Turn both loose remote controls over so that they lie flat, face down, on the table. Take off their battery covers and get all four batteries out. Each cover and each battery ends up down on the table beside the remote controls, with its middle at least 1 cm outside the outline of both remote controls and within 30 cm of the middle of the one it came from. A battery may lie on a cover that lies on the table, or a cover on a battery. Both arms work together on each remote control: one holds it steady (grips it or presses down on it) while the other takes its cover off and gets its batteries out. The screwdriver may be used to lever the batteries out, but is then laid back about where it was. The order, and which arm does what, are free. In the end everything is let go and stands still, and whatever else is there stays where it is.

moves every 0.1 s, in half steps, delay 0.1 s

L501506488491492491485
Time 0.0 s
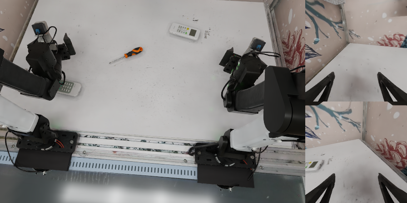C569 R585647360539528588591506458094 L406640374474517595597505525093

L504510476482484482485
L503510466475476472491
L501512464473470468500
L494530458465466467500
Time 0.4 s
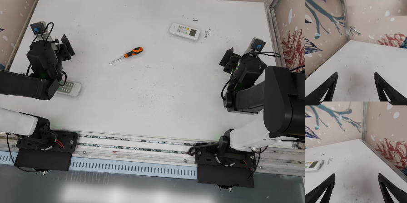C569 R585647360539528588591506458094 L408639371472524593595498530079

L491548451459464470500
L489550445457464470500
L488544443457464470500
L488538443459462470500
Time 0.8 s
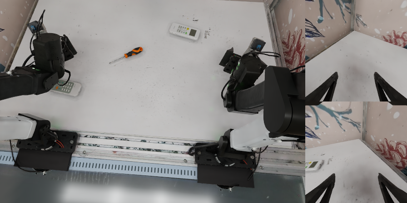C569 R585647360539528588591506458094 L409642367466543584589488543079

L490534441461464470500
L492532438461464472500
L492532436461464472500
L498528438463466469500
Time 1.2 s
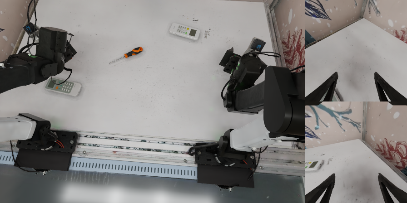C569 R585647360539528588591506458094 L408645361462561569579482559079

L500532436461468468500
L502534434459468468500
L504532433459470468500
L502528436459468468500
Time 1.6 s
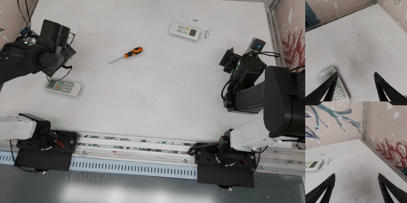C569 R585647360539528588591506458094 L409648355465577554567480572079

L500526436459468468500
L502526436459468468500
L506524433459470468500
L507524431459470468500
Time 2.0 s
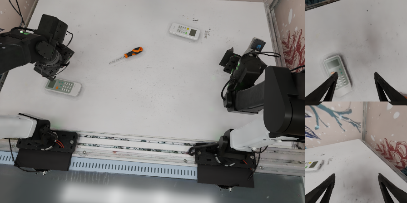C569 R585647360539528588591506458094 L410652349472589536552482584079

L508520433461470468500
L505514445468478477500
L507512449470480477500
L507510451472482479500
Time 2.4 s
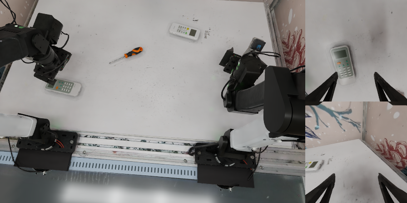C569 R585647360539528588591506458094 L410654343482596521539488591079

L506510453472480479500
L504506459477486486500
L504506461477486486500
L504504461477486486500
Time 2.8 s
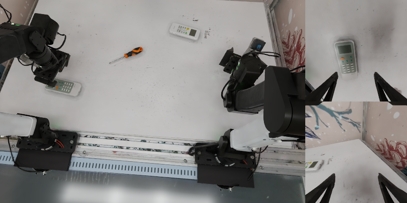C569 R585647360539528588591506458094 L411656340490599512531491595079

L502506460475484486500
L504506457474486484500
L504504461477488488500
L503500468481492492500
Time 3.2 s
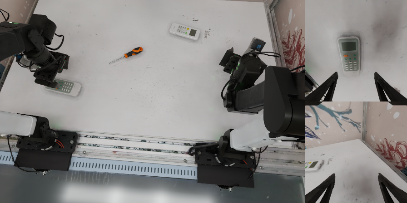C569 R585647360539528588591506458094 L412657337497600506525495597079

L501498472485494495500
L499498474488496497500
L498498476488496499500
L496498474488496499500
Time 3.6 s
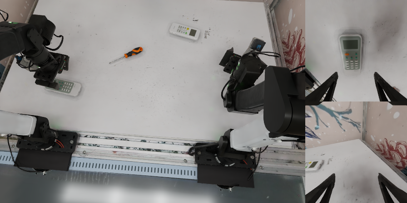C569 R585647360539528588591506458094 L412658336499600503523497597079

L496498478488496499500
L496498484492498501500
L499498490
L499500494
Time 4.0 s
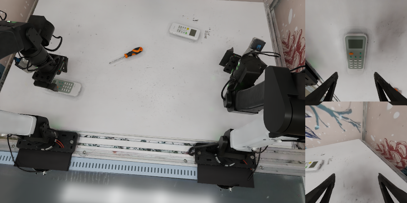C569 R585647360539528588591506458094 L412657334500600499522501598079

hold
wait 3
L498518502
L494536505500502500500
L494536503
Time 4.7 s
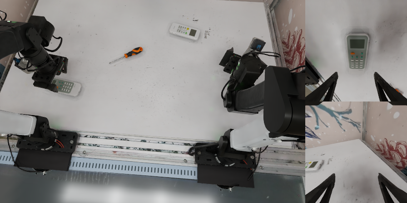C569 R585647360539528588591506458094 L412658334500600498522502598079

L494542499
L494538501502504500500
L494534503
L496534500
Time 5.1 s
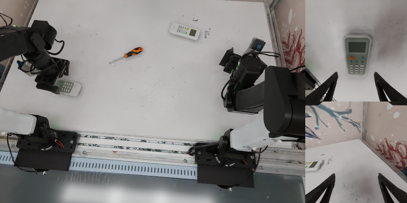C569 R585647360539528588591506458094 L411663334499600497521503598079

L496530502
L496530498
L498528498
L498528498
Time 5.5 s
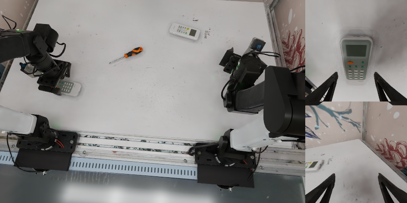C569 R585647360539528588591506458094 L411666334500600498522502598079

L498528498
L498524496
L498518496
L498512496
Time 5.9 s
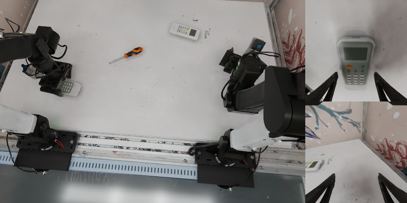C569 R585647360539528588591506458094 L411669334500600498522502598079

L497512494
L497512492
L497510492
L498504496
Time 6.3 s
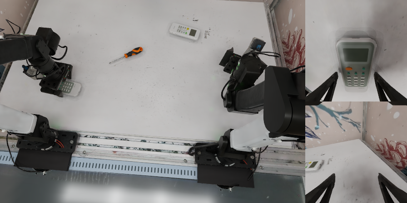C569 R585647360539528588591506458094 L411670334500600498522502597079

hold
hold
L500500500500500500461
L500500500500500500461
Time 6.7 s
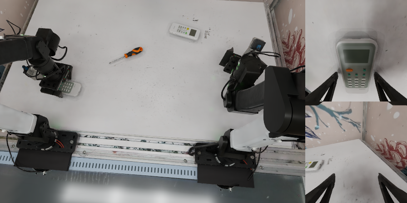C569 R585647360539528588591506458094 L411670334500600498523502597070

L500500500500500500479
L500500498500500500486
L500500498500500500486
L500500498500500500486
L516478500
L532456503
L547438506502502500490
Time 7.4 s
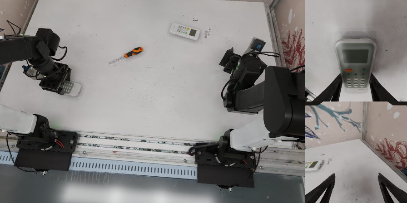C569 R585647360539528588591506458094 L411670334499600498523503597055

L553422513506502499490
L549430511510506503490
L545442504513512505490
R475510512493492513487 L538456500519522508490
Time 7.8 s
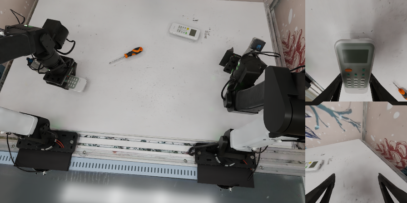C569 R585647360539528588591506458094 L420661336500600501529499596055

R450520523484484524487 L533464507525530510490
R429524535479478534493 L531466513531534509490
R420522542478476540500 L532472515533538511490
R417530538474476543500 L532478517535542511490
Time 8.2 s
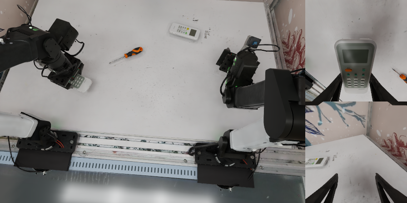C569 R579649363530537588592512463081 L426657335498599511544491589055

R417540532470474545500 L532478521537544510490
R414542528468474545500 L535476527539544510490
R412542527468474545500 L537472529541544510490
R410542521466476545500 L539470530543546508490
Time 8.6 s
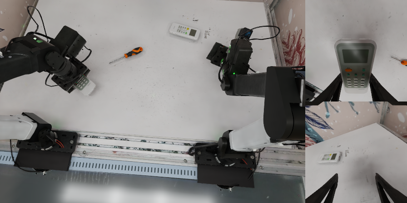C569 R567653369511551585592527472081 L431655335497597524564483575055

R409536515464476546500 L539468532543546508490
R410528509464478546500 L539466532543544508490
R412524505462480546500 L543464534545546508490
R411522497460482544500 L545464534545546506490
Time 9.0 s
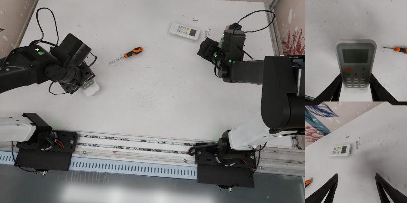C569 R555657373491563577588542477081 L437654336501593538581477554055

R411520491458482544500 L547462534547546506490
R412514482456484542500 L550458535547546504490
R413510476454484543500 L552456535547546504490
R415506470454486541500 L554452537548546501490
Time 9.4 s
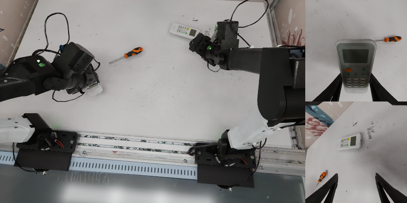C569 R544658374472571565580555474081 L442653336508586550592475530055

R414504464452488541500 L556450535548546501490
R416500460450488539500 L558448535548548501490
R418496458448490539500 L560446534548548499490
R421490455446490539500 L562444534550548499490
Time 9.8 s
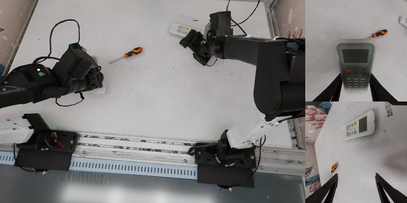C569 R532658372456575549571563467081 L447651338517579558597477503055

R423488451445492537500 L565442532550548497490
R425484447443492536500 L569438529550550495490
R424478445443492536500 L571434529550552493490
R428472443441494534500 L573432527549554491490
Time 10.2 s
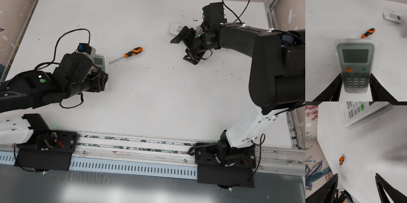C569 R522655369443576532561565455081 L453650339527572564596484477055

R430468442441494534500 L575430525549554491490
R434464438439496532500 L577426523549554489490
R436462436437496530500 L575424525549554489490
R439456432434496528500 L573426525549554489490
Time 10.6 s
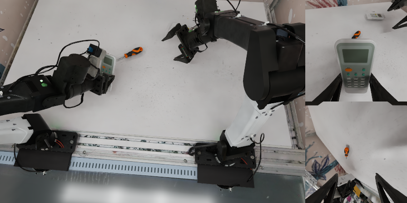C569 R513650365432572515553562442081 L460649339542564564587492451055

R441450431432498529500 L573426523549554489490
R443448429432498527500 L572424519549554489490
R443446429430498527500 L572422519551556489490
R458460442446498521500 L560424516543542486490
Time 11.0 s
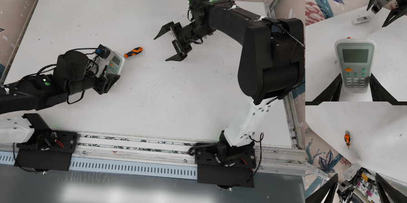C569 R504644359424565498546552428081 L466647340555558560573502432055

R462462443448498519500 L558424515541540486490
R467462447450498519500 L556424515541536484490
R465458453452498519500 L554426517539536484490
R472466459461498516500 L548426517534526483490
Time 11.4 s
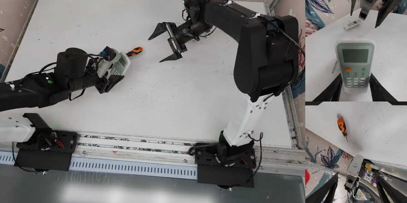C569 R499639354420558487543541419081 L470646340564555554559510420055

R474470460463498514500 L546420518534524483490
R476472464467498513500 L546418518534522481490
R477470466467498513500 L544418520532522481490
R479472468469498511500 L542418522532520479490
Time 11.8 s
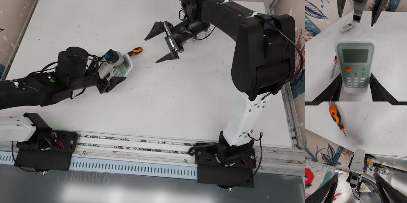C569 R496636351417553481541534415081 L473647339568553550551515415055

R479472470471498511500 L543416524532518479490
R479474470471498511500 L545414524532518479490
R481474470471498511500 L545412524532518479490
R483478473473498511500 L541412524530516479490
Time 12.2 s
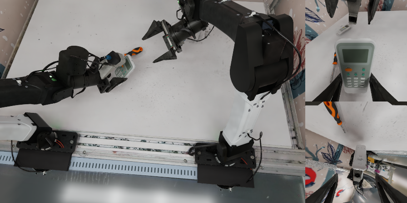C569 R494634350416549478540530413081 L474647339571552547544518412055

R488482477477498508500 L538414522528512477490
R490484479481498508500 L534418523524508478490
R492486481483498508500 L532420523524506478490
R492486481485498508500 L532422523522506480490
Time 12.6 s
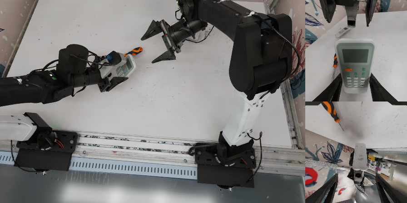C569 R494633349415547477539527412081 L475646339573551545541520411055

R492486481484498506500 L532420523522506480490
R492488483486498505500 L528428521522504480490
R495492488488498503500 L519448514517502484490
R499496494492500503500 L511468507511502489490
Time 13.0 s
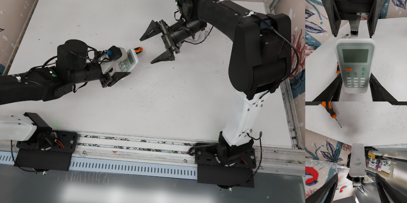C569 R492632347414544474539524411081 L478639341577544547541523412055

L506480503507500493490
L504488502
L500494500
hold
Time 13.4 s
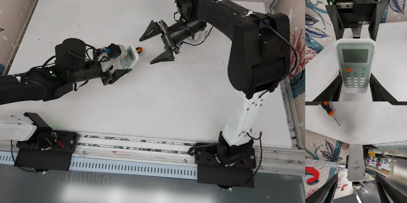C569 R492631346414542472539522411081 L479636342579539548541525412055

hold
hold
L498504500
L498504500
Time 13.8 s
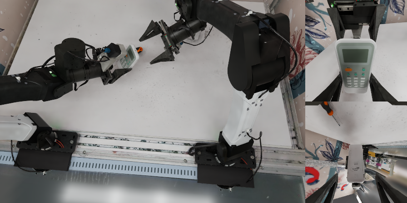C569 R492631346414542472539522411081 L479635342579538548541525412055

L496506500
L496506500
L498506500
L498506498
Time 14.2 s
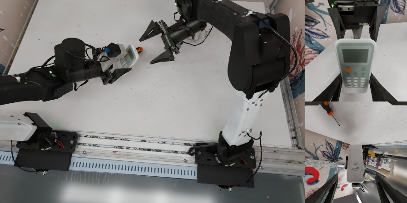C569 R492631346414542472539522411081 L479635342578538549542525413055

R487500493 L498504498
R473498491 L498506498
R463494488502502502500 L498504498
R458486486 L498506498
R469482491506502503500 L500506498
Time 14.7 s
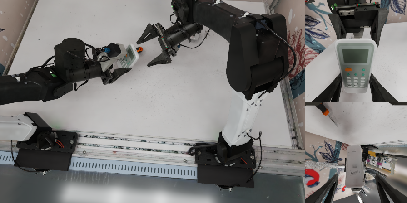C569 R489633345414542471539519410081 L479635342578538549542525413055

R474478499507504505500 L500506496
R478482498506504503500 L500504498
R477484494506502503500
R482482496506500503500
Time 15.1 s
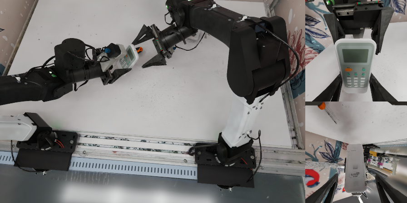C569 R485633343413542472538519409081 L479636342578539549542525413055

R482482496506500503500
R482482496506500503500
R479482492506500501500
R481482492508500501500
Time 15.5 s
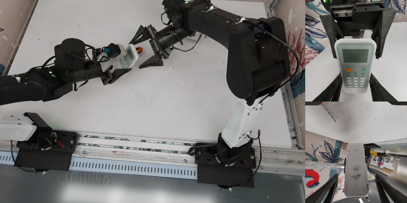C569 R483633343413541472538519409081 L479636342578539549542525413055

R487482495508500501500
R494484499508502501500
R496486502508502501500
R498488500508500501500
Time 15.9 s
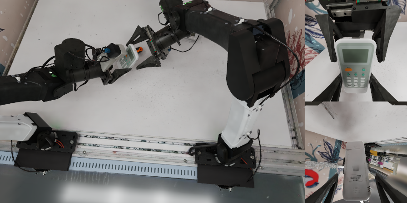C569 R481632342413541472538518409081 L479636342578539549542525413055

R498486500510500501500
R498488500508500501500
R498494500506500499500
hold
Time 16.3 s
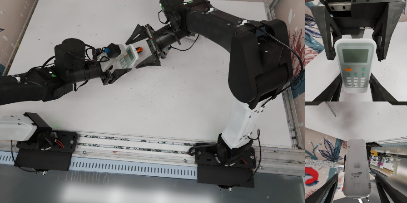C569 R481630342412540474537522410081 L479636342578539549542525413055

R500506502
R500506502
R500504502
hold
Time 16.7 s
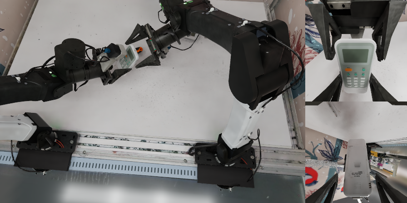C569 R481630342413541474537522410081 L479636342578539549542525413055

hold
R500502500500500500460
R500502500500500500460
R500502500500500500478
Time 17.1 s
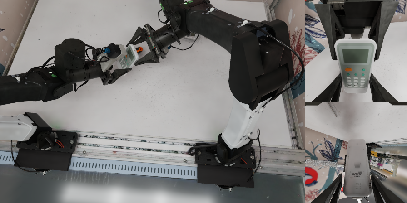C569 R481630342413541474537522410059 L479636342578539549542525413055

R500502500500500500486
R500502500500500500486
R500502500500500500486
L500500498500502500519
L500500498498502500519
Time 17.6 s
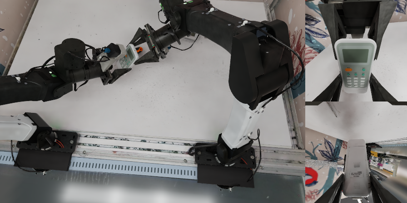C569 R481630342413541474537522410056 L478636342578539549542525413057

L500500498498502500515
hold
hold
hold
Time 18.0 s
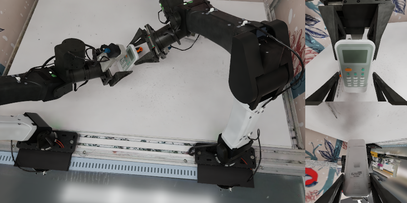C569 R481631342413542474537522410056 L479636342578539548542525413072

L485490489
L466482481
L454476476500498500500
L447488473496496502500
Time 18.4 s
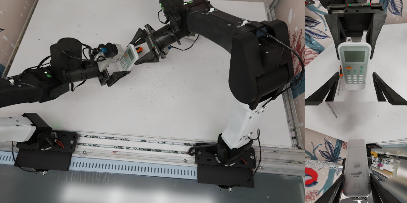C569 R481631342413542474537522410056 L477632340579537549542525413073

R501506494514492497490 L456514482483486508500
R505514489527486491490 L465532493471478509500
R509520485539480486490 L473540511463466510500
R511522485547478483490 L476532522459458508500
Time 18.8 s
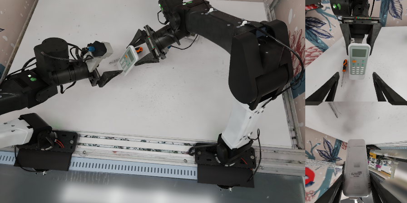C569 R481632341414545474541527413056 L471629338577539551546521414073

R513522487551478483490 L481514532462452506500
R515518487553478483490 L481508536462448504500
R519516484555476483490 L479514534462446504500
R519514486556476480490 L477518534460446504500
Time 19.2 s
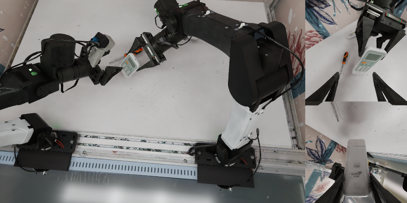C569 R482636339421556475552540425056 L469631342566550556562508422073

R519514488556476480490 L475518533460446504500
R519516490556476480490 L477516532460446504500
R518516494559478482490 L477516528462446504500
R516516498561478482490 L478518524462446506500
